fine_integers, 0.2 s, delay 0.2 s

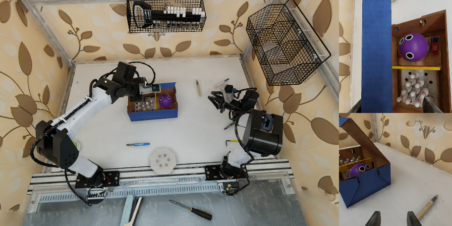R 349 -268 146, 62 78 -10, 78 -62 0, 30. L 356 52 205, 44 -49 -75, -86 0 -51, 63. Camera -141 -33 889, 48 -2 -88, -6 -100 -1
34945,-26811,14565,-17847,-8658,-16103,3027,35566,5212,20464,-19200,22093,-11014,6305

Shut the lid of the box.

34935,-26810,14562,-17853,-8656,-16109,3044,32534,6221,17835,-21309,22749,-9055,6220
